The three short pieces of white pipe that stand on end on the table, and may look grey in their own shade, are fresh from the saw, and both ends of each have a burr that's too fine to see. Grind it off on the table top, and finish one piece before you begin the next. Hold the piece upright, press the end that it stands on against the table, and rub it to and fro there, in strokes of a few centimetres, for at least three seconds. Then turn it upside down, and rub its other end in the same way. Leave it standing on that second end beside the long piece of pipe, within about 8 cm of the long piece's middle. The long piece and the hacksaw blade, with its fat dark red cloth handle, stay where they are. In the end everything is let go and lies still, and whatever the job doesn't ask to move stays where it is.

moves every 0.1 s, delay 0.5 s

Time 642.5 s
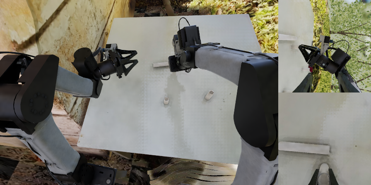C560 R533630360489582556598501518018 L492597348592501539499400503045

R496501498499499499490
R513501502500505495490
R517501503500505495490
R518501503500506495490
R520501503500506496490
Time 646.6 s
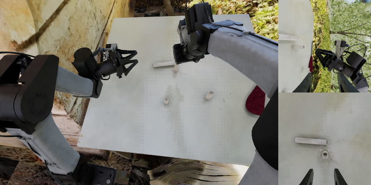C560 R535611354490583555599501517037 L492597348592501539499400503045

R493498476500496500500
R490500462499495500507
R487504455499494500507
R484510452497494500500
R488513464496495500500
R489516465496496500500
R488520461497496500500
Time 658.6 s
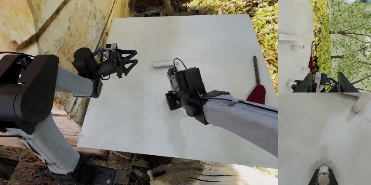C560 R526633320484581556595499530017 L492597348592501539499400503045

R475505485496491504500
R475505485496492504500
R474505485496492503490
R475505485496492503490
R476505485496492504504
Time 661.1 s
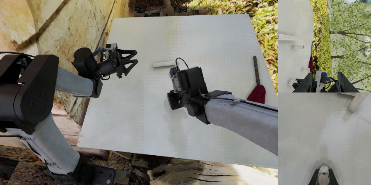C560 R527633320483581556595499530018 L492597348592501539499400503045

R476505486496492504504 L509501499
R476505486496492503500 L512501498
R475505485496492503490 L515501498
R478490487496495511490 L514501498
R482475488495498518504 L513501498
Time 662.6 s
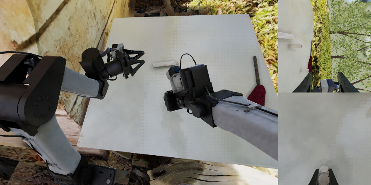C560 R518625314459578548591529531018 L499597347592501539500400503045

R496456519499505532490 L513502498
R497463519498504532504 L514502498
R497470519496504532500 L514502498
R498476518494504531490 L513502499
R499481516492504531490 L512502499
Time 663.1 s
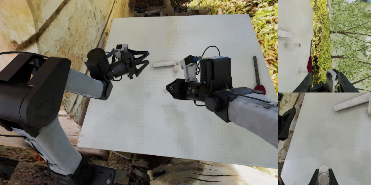C560 R519612322440558555576562518018 L504597346592501539500400503045

R499485516492504531504 L510502500
R499490514490503529500 L509502500
R498497507489501523490 L507502501
R496498505489501521490 L506502501
R495495505493501519504 L505502501
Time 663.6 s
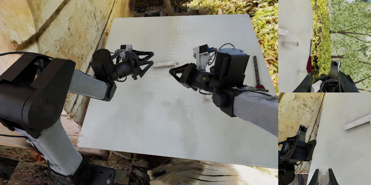C560 R521602332431535563554583514018 L508597345592501539500400503045

R495497505493501517500 L505502501
R495500504492500515490 L505502500
R493499503493501516490 L504502501
R491496503495502518504 L503502502
R489498502494503519500 L502502502
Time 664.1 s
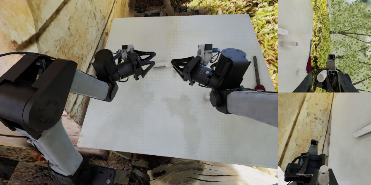C560 R523598340428514568526596508018 L509597345592501540500400503045

R490502501493501514490 L501502501
R490502500493500509490 L500503500
R493498499496499505504
R493495498499499503500
R492495498500498502490
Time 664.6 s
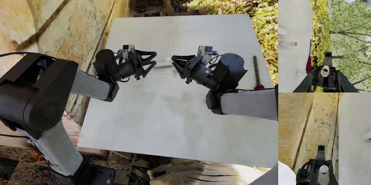C560 R523597343429501571507600505018 L510596345592501540500400502045

R492495497
R493495497501498501504
R496496498
R498497499501499500490
R499497499
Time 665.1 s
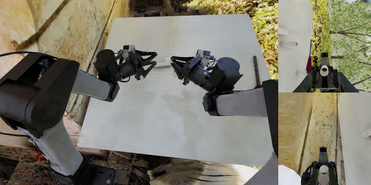C560 R522598343431501572500600498018 L510597345592501540500400503045

R499497499501500500504
R499497499
R499498499501500500490
R500498500
R501498500500500500504
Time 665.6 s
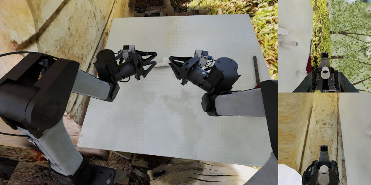C560 R521598343430501571499600498018 L510597345592501540500400503045

hold
R501498500500500500490
hold
R501498500500500500504
hold
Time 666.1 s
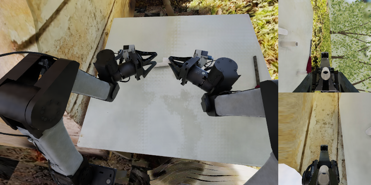C560 R520598343429500571499600499018 L510597345592501540500400503045

R501498500500500500490
R500497500
R500498500501500500504
hold
R500499500501500500490
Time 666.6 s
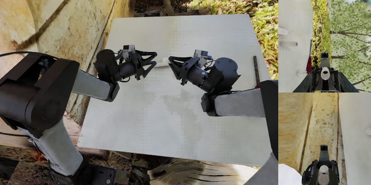C560 R520598343429501571499600498018 L510597345592501540500400503045

hold
R500500500500500500504 L507499498
L513499496
R500500500500500500490 L517499495
L516499496
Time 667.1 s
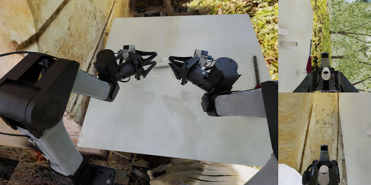C560 R520598343429501571499600498018 L510597345592501540500400503045

R500500500500500500504 L509499500
L507499501500498500495
R500500500500500500490 L508498501500498500495
L510498499
R500500500500500500504 L510498499
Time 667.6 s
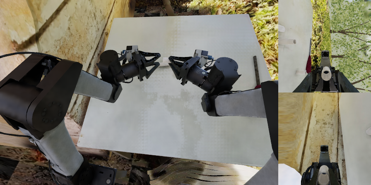C560 R520597343429500571499600499018 L514597344592501538500400503045

L507498501
R500500500500500500490 L506498501
L505498501
R500500500500500500504 L505498501
L504498501
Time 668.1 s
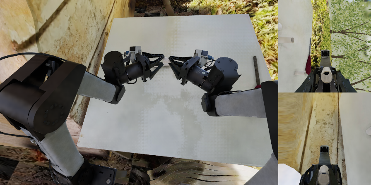C560 R520597343429500571499600499018 L517597343592501539500400503040

R500500500500500500490 L503498502
L503499502
R500500500500500500504 L503499501
L502499501
R500500500500500500490
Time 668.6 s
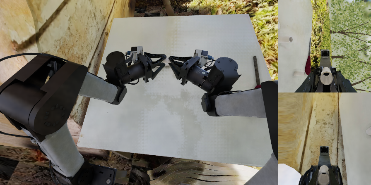C560 R520597343429500571499600499018 L519597342592501540500400503040

hold
R500500500500500500504
hold
R500500500500500500490
L500500499500500500470
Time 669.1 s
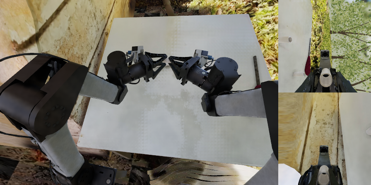C560 R520597343429500571499600499018 L519597343592501540500400503040

R500500500500500500504 L500500500500500500470
L500500500500500500487
R500500500500500500490 L500499499500500500494
L500499499500500500494
R500500500500500500504 L500500500500500500494
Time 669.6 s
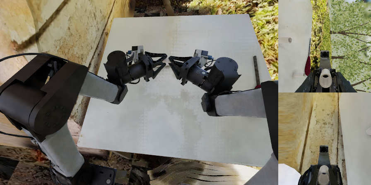C560 R520597343429500571499600499018 L519597343592501540500400503024

L500500500500500500504
R500500500500500500490
hold
R500500500500500500504
R500500500500500500528
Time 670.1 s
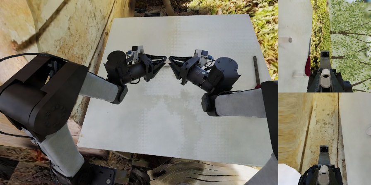C560 R520597343429500571499600499018 L519597343592501540500400503017

R500500500500500500527
R500500500500500500515
hold
hold
hold
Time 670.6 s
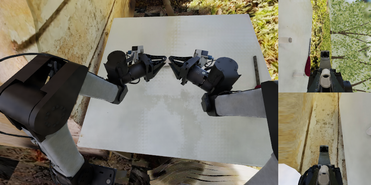C560 R520597343429500571499600499029 L519597343592501540500400503017

R510500499 L496500501503502508500
R520500497 L493501502506503515500
R525499495499499493500 L489491505513505519500
R528494496500499486500 L486489509518506521500
R527488492504498480500 L485490514520507521500
R524483491508496477500 L488485516523509520500
R525483492510496476500 L492484516524510520500
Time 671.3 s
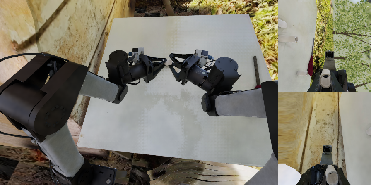C560 R521598342429501570499600497044 L520601342592511537509401508017

R525483493511495475500 L494485516524510520500
R525486492511495474500 L495489518523509521500
R525487492511495474500 L495494520522507522500
R526489492510495473500 L495502520521507523500
R527491493509496473500 L495510519518507524500
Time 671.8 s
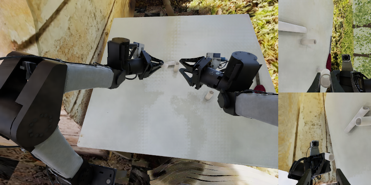C560 R532601337431522569515598484044 L517606345588536532538407501017

R528492494509496472500 L498518516516507525500
R528494493509496472500 L500520514515507525500
R528497492508496472500 L500520513515507525500
R528499491506497473500 L498519513514506525500
R528501491505497473500 L497520512514506525500
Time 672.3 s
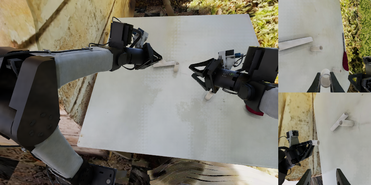C560 R541602329437544564545588484044 L516605351576556531564426477017

R528502491504498473500 L496521512513505526500
R528505491503498473500 L496522510513505526500
R527508489502498473500 L495522510512505526500
R526515487500498473505 L494522509512505526500
R524521484498499474505 L494521509512505527500
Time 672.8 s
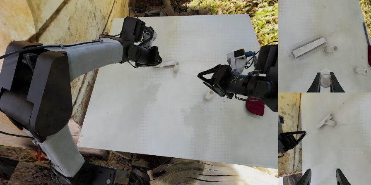C560 R548604322448559561567573487044 L517613353561572533579451462017

R521527483496499475500 L494523507509503519500
R517528485495499477500 L494524506506501511500
R513523489496499481500 L493522506503499506500
R509519493497499483500 L492525500499498504500
R508516495497499484500 L492528496497499504500
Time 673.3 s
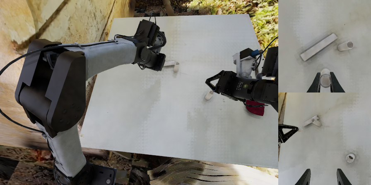C560 R556607317467571563587549491048 L517621354539583540585484449018

R506515496497499486500 L493528494496499503500
R506514496497500487500 L493527494496499503500
R505514497497500487500 L493526494496499502500
R505513497497500486500 L493526494497499502500
R505513497497500485500 L493527493496499502500
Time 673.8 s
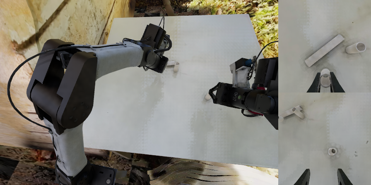C560 R561616312485579559597525491049 L517625357531583547584499446018

R505511497497500487500 L493526492496499502500
R505509497497500491500 L493523493496499502500
R504507498497501495500 L493520493496499502500
R503507498497500497500 L493519494496499502500
R501507499498500498500 L493519494496499502500
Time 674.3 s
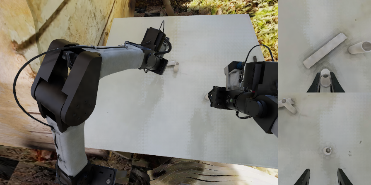C560 R562619311497581558599509492049 L517628357531583547584499446018

R500507499 L493518494497499502500
R500507499 L494515494497499502500
R500507498 L495510496
R500505499 L495510496497499501500
R500502499 L495510496
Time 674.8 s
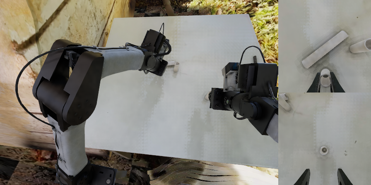C560 R563620311503582558600503491049 L517630357530583546584499446018

L495510496
L496510496
L496510496
L504508490496502499500
L512505485495505497500
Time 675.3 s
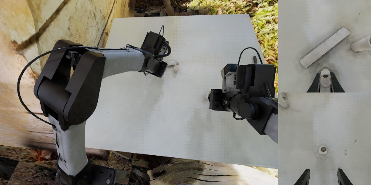C560 R563621311504582557600501491049 L517631356530583546584499446018

L515505483495506498500
L518505481495506498500
L522505478495507498500
L525505475495508498500
L526505475495509497500
L523505477495508497500
L505505490498502501500
L489505502500496505500
L485505504500495505500
L483505505500495505500
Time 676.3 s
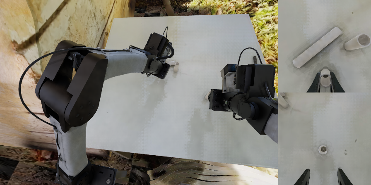C560 R563621310504582556600501491049 L521631353531584545582500443018

L481505507500494505500
L480505508500494505500
L477505510500493504500
L474505511500492504500
L471505513500492505500
L471505512500492504500
L473505511499493504500
L490505500497498500500
L507505490495504497500
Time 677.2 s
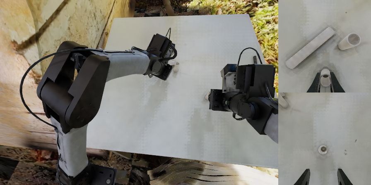C560 R563621310504582556600501491049 L522631353532584545582500443018

L510505488494505496500
L511505487495505497500
L512505486495505497500
L515505484495506497500
L518505482495507497500
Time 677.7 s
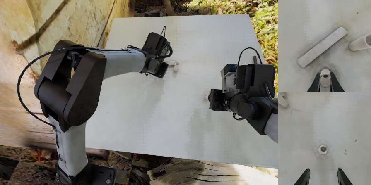C560 R563621310504582556600501491049 L518631355529584546584500446017

L521505480495507497500
L523505478495508497500
L522505479495508497500
L520505480495507498500
L504505492498501501500
L489505503500496505500
L486505504500495505500
L485505506500495504500
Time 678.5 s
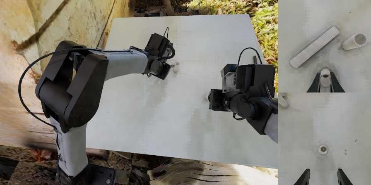C560 R563621310504582556600501491049 L521631353532583545582500443018

L482505507500495504500
L481505508500494504500
L478505510500493504500
L475505512500493504500
L472505513500492504500
L473505512499492504500
L475505510499493504500
L493505500497499500500
L506505491495504496500
L508505490494504496500
